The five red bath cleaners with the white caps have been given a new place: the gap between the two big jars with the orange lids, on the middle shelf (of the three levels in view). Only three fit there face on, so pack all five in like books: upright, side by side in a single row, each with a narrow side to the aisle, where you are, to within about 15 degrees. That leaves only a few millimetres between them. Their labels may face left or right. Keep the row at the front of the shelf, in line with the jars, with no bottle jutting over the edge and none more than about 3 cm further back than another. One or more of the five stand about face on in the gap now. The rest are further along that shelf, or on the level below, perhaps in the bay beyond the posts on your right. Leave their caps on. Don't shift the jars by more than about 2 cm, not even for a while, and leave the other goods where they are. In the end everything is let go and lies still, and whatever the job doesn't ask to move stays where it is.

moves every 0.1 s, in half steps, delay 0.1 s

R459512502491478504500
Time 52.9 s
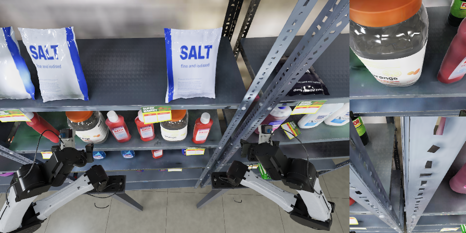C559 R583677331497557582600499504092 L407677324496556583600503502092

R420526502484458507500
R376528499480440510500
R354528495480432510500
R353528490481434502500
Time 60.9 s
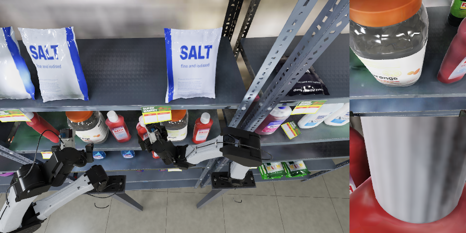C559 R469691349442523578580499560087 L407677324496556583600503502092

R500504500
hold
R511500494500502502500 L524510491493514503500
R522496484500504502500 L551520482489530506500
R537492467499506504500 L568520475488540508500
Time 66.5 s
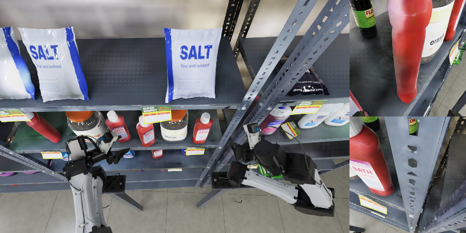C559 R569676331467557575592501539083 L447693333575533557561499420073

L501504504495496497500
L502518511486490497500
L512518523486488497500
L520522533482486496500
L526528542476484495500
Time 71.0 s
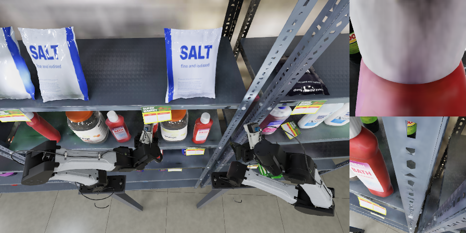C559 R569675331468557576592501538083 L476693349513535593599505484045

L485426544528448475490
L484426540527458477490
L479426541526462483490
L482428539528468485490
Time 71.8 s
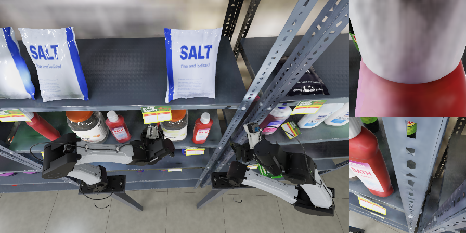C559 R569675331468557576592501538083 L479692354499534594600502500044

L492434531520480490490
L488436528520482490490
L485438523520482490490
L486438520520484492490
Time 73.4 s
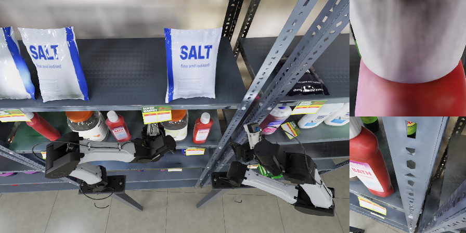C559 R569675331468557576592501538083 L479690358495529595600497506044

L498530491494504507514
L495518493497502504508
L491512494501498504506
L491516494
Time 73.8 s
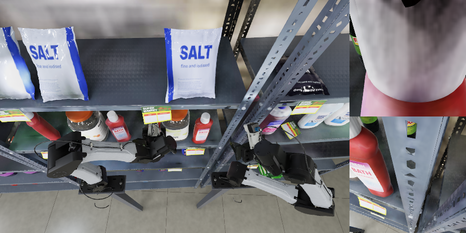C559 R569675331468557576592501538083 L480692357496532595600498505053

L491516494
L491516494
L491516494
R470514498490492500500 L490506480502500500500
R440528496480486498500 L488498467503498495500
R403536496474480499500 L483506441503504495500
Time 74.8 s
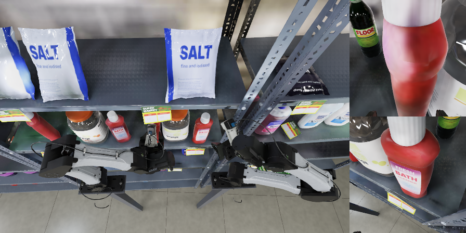C559 R543679331455567559583507555083 L476692342505534594600502494052

R391540502503502496500 L379524465457500491506
R392540498511502496500 L362520486455492493509
R395538497517504497500 L358524495454488497506
R391526494522506502500 L364514495460488498509
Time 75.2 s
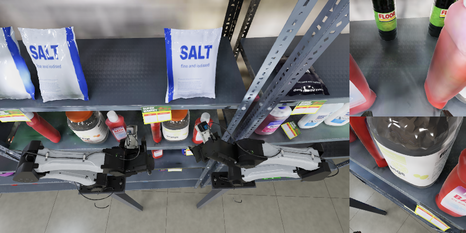C559 R523682330452566558581507559083 L458688339505547588600496496061

R389514494525508505500 L367502489464490497506
R391510494529508506500 L368494479472488498508
R389502496531508508500 L369486471479488502506
R386490497533508511505 L381468461489486504509
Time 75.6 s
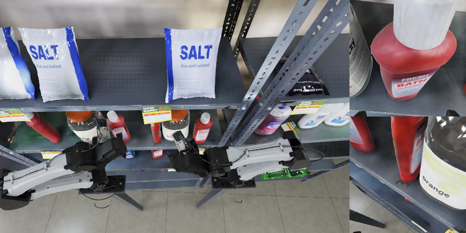C559 R497688326450557565580501560083 L429684338495559580598489515072

R384490499533508511505 L387458454496486507506
R383494503535510509500 L401436455506482511500
R383496505535510507500 L403424454511480518500
R385496511536512505500 L424422460510482522500
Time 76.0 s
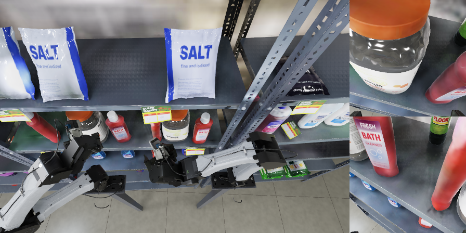C559 R477690324448545573581502558087 L411674331483557580596490528078

R387496516536514505500 L432422466509478526500
R391496533532518502500 L452446474501486523500
R398498551531524500500 L475468485496494518500
R427496557522522500500 L492490498496498511500
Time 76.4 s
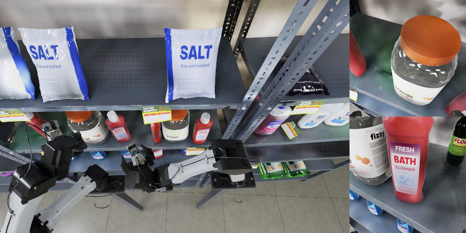C559 R454692324448530580584500554087 L401661325468549581592494539078

R459494563515522497500 L507500507495504505500
R486490540508516500500 L509504506495504503500
R494484517503508505500 L507506506496502501500
R504490509502506502500 L507508506493504503500
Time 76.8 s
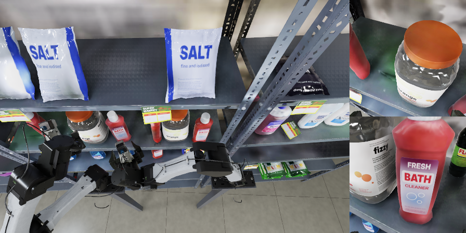C559 R445692329454524585588499548087 L400659325467547582592496540078

R504492511 L507510504494504501500
R505492513502506500500 L505510503494502501500
R505492513 L505508503
R505494513 L505508503
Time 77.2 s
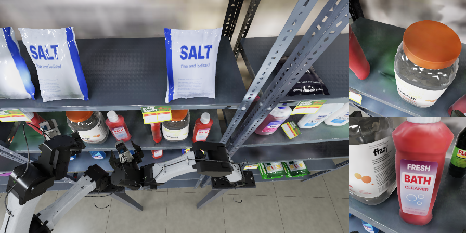C559 R445692329454524586588499547087 L400659325468548582592496539078

R505494513 L505508503494502501500
R505494513 L505508503494502501500
R505494513 L505510503494500501500
R505494513 L504510503
R504494511 L505510503493502503500
R503496507 L505510503494502501500
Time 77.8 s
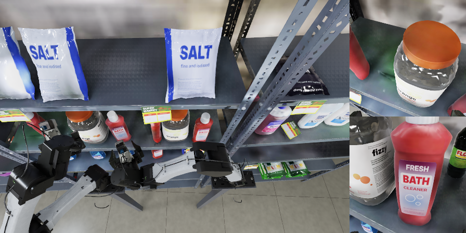C559 R445692329455523586588498547087 L400659325468548582592496539078

R501498504 L505510503493502503500
R501498504 L505510503
R501498504 L505510503
R501500504 L505510505
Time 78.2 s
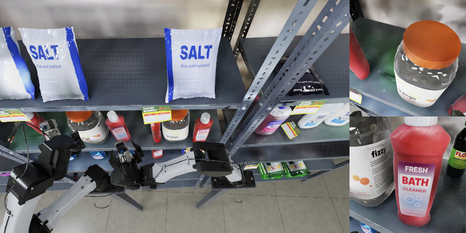C559 R445692329455523586589498546087 L400659325468548582592496539078

R501500504 L507510506
R501500504 L505510503
R501500504 L504510503
R501500504 L505510503
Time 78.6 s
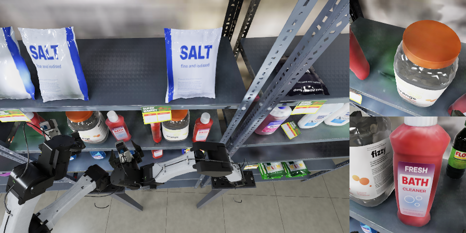C559 R445691330455523586589498546087 L400659325468548582592497538078

R501500504 L505510503
R501500504 L505510503
L505510503
L505510503
L505510503
L505510503
L505510503
R489500526500508500500 L505510503
R479500553500514500500 L505510503
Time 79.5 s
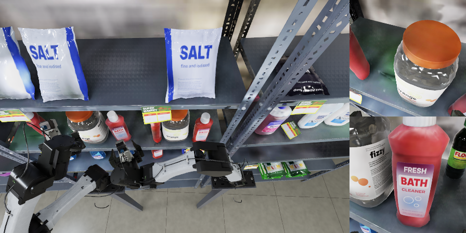C559 R445691331456523587589498545087 L400659325468548582592497538078

R469502573500518500500 L505510503
R467504579500520500500 L505508503
R468504567500514498500 L505510503
R472504558500508498500 L505508503
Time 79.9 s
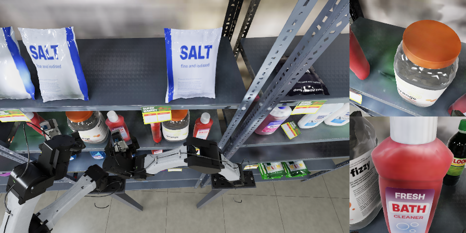C559 R440691343466523591593498536087 L400660325468548582592497538078

R477504544 L505508503
R478506538499500494500 L505508503
R479508532499498494500 L504508503
R480508529499498494500 L504508503
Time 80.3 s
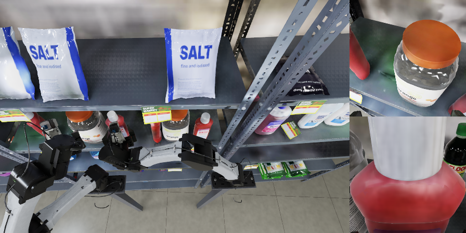C559 R437691352471523593595499530087 L401660325468548581592497538078

R483508523499496494500 L502508500
R484508519499496496500 L502506500
R487506505501496496500 L502506500
R489504496500498498500 L502506500
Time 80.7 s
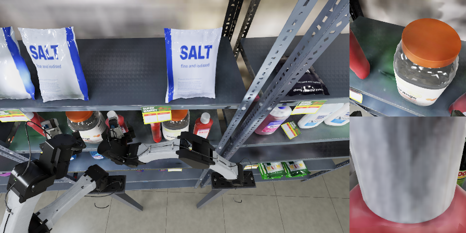C559 R436691357472523593596499529087 L401660325468549581592498538078

R492504490500496498460 L502506500
R492504490500496500460 L502506500
R496506491500498498460 L502506500
R496506491500498498460 L502506500
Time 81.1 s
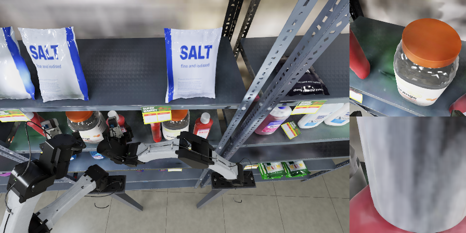C559 R435691357472523593596499529075 L401660325468549581592498538078

R496506491500498498460 L502506500
R509466487503490505490 L502506500
R523426486506484509490 L502506500
R542430482505470507490 L502506500
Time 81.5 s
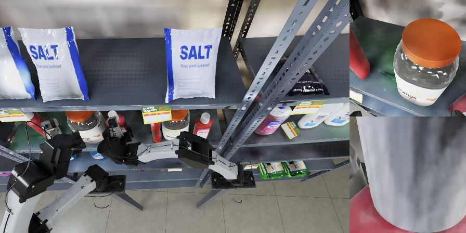C559 R436691356469521593595501531075 L401660325468549581592498538078

R554432476503460505490 L502506500
R562434474505452505490 L502506500
R563434472507446506490 L502506500
R547446481507448506490 L502506500
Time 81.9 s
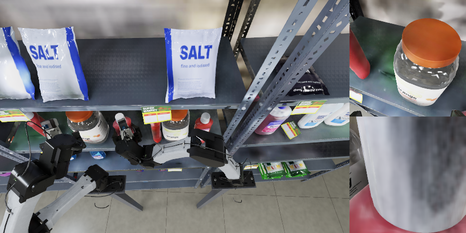C559 R446691352450522584586502551075 L401660325468549581592498538078

R527458487507452506490 L502506500
R505486487502466500490 L502506500
R497516483500478492490 L502506500
R497514485499488494514 L502506500
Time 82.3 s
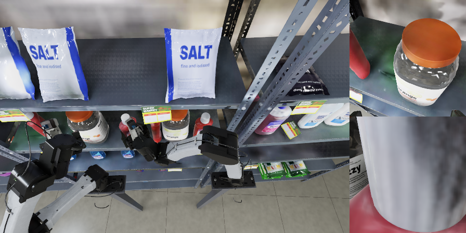C559 R449691352438522576578501563075 L401660325468549581592498538078

R502510488499490496514 L502506500
R502510488499492496512 L502506500
R504510489499492496500 L502506500
R504510491499494496500 L502506500
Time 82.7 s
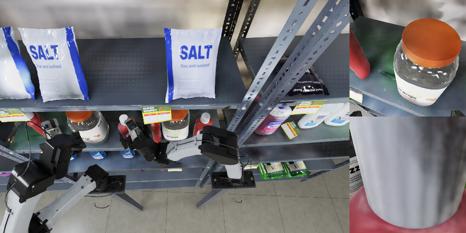C559 R448691351437522575577500564088 L401660325468549581592498538078

R504510491499494496500 L502506500
R522512480499494496500 L502506500
R539514471499496496500 L502506500
R554510454 L502506500
R563490443500500502500 L502506500
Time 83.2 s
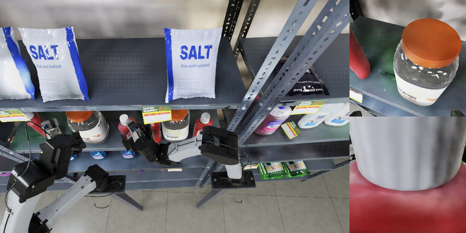C559 R452695349437525574576498565088 L401660325468549581592498538078

R574488429 L502506500
R581486423500504502500 L502506500
R599484424494502499500 L523518486487520502500
R616482430486500497500 L542530472475540503500
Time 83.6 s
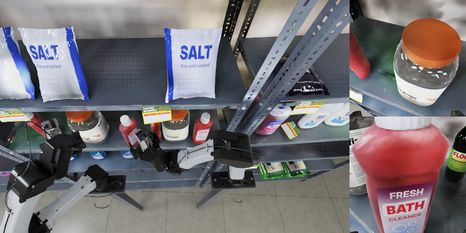C559 R464695338439528574576495565088 L401660325468550580592498538078

R629478447478498496500 L562542466464556505500
R630478455474496497500 L577546465458564506500
R631480470470496498500 L578546469458562506500
R629486477468496498500 L579546475458562506500
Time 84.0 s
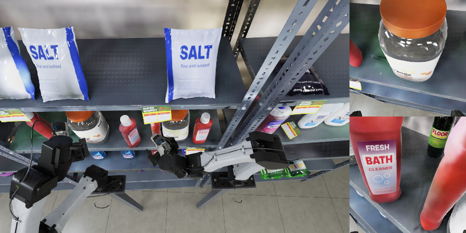C559 R484692332443540571576493565088 L407666321479563575597506521078

R620476482465496503495 L579548485458564504495
R613464486464496507495 L575552491459564502495
R618466492464498507500 L576558499457568499495
R624466493464498505500 L575564503456570497500
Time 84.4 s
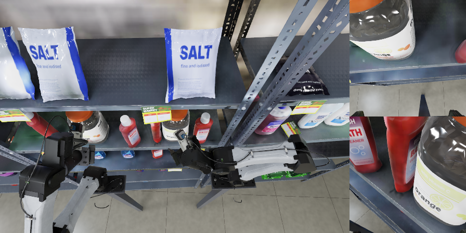C559 R507688331447554565576498565084 L415672319494577563599512495074

R628460492470500508500 L582572517463578490500
R629458488476502509500 L590572529473588480500
R633458486486508509500 L578562538493576474500
R637462487494512507500 L565550540508562473500
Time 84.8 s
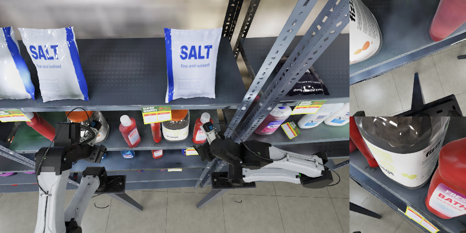C559 R537682332453565560581505558084 L425684325517588543591503459072

R634464493507520507500 L546516526515542478500
R631464496516522503500 L532488513515528487500
R611472496520520500500 L525484505512518490500
R596476499523520499500 L518486504510512492500
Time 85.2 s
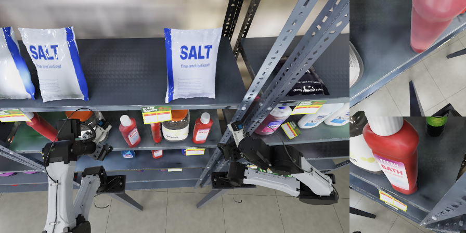C559 R560677331462562569589505545084 L429686328528585545585500447072

R566486497517514497500 L514488503507508493500
R546490497513508498500 L514488503506506493500
R520494500506504499500 L512490502506506493500
R502494500 L512490502506506493500
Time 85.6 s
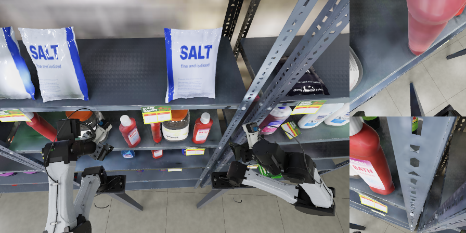C559 R569676331468558575592501538084 L429686328529584545584500446072

R496496501 L512490502505506495500
R496498499 L512490500505506495500
R494502499500494502500 L512490500503504495500
R494502499500494502500 L512490502503504495500
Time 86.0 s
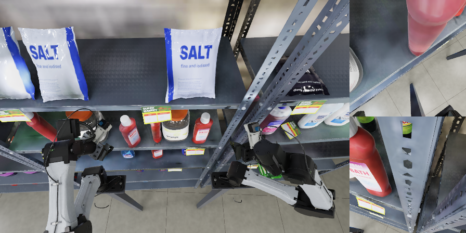C559 R569675331470558576593501536084 L429686328529584546584500445072

R494500499 L512490502505504495500
L510490502505504495500
L510490502503502495500
L510490502503502495500
L510490502505502495500
L510490502503502495500
L510490502503502495500
L510490502505502495500
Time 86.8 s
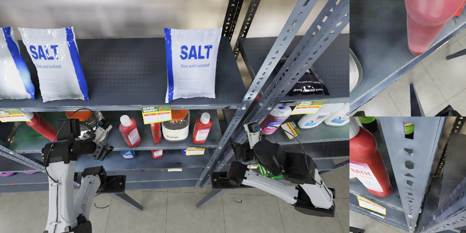C559 R569675331469558576593501537084 L429686328529584545584500445072

L510490502505502495500
L510490502505502495500
L510490502503504495500
L510490502505504495500
L510490502505504495500
L510492502503502495500
L508492502503502495500
L508492502503502495500
L510492502505504495500
L510492500503504495500
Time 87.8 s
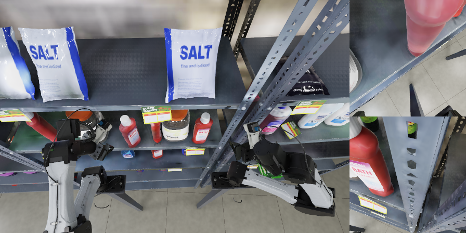C559 R569675331468558575592501538084 L429686328530584545583500445072

L508492500503504495500
L508492502503504496500
L508492502503504496500
L508492502
L527502508513506484500
L546510514522508472500
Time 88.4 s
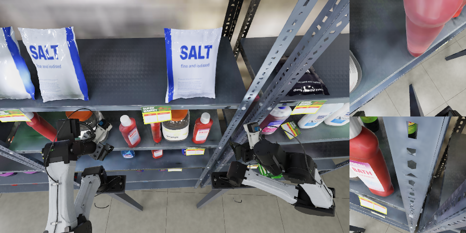C559 R569675331468558575592502538084 L430685330530582548583502445072

L561520519528512461500
L567524522527516457500
L564524527525516458500
L561526529521516459500
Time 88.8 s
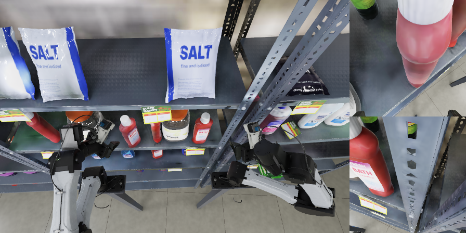C559 R569675331468558575592502538084 L437686337545563564580504440072

L554530525513514464500
L547532520506512469500
L539532518501508476500
L535534519500504482500
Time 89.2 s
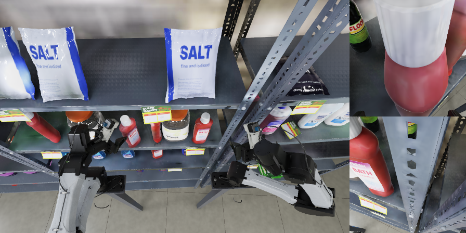C559 R569675331468558575592502538084 L443688343555548568577502436072

L529534516497504485500
L523536517492500490500
L518534514491500492500
L514534509493500494500
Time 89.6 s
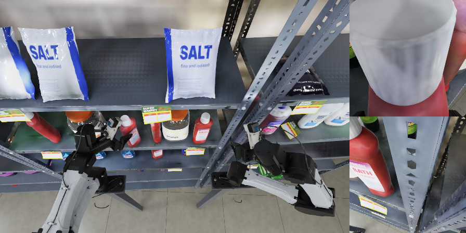C559 R569675331468557575592502538084 L448689348562540568574500432072

L507520506496500497500
L501506504500500500500
L500504502498500502460
L500504502500500502460
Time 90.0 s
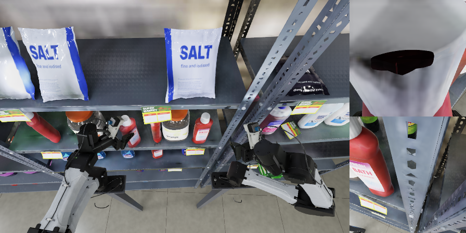C559 R569675331468557575592502538084 L449690348563539568574499432062

L500502502500500502460
L500502500500500500460
L500502500500500500460
L500502500500500500460
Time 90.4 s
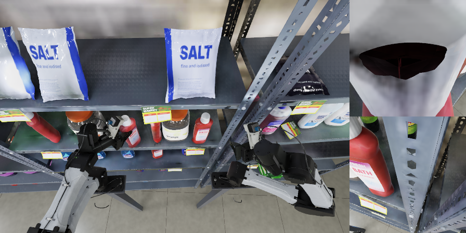C559 R569675331468557575592502538084 L449690348562539567574499432044

L500468502509494496490
L499432504518488491490
L491430504518478491490
L485432505516472491490
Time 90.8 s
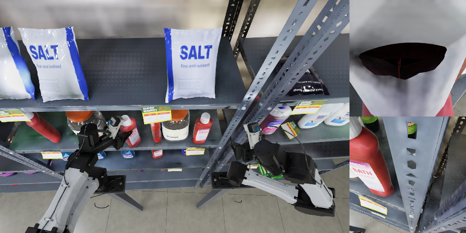C559 R569675331468557575592502538084 L449690348561540569575499434044

L464434505516464491490
L446434505518456489490
L434434505518450489490
L432434504520450492490
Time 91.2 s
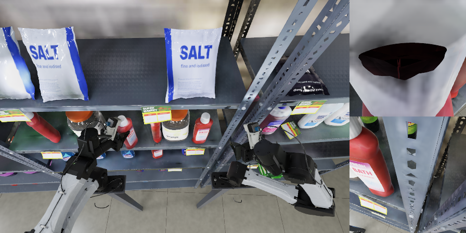C559 R569675331468557575592502538084 L445690347548540578585498448044

L430434504520450490490
L428430504520448490490
L426430503520448490490
L426428501522448490490
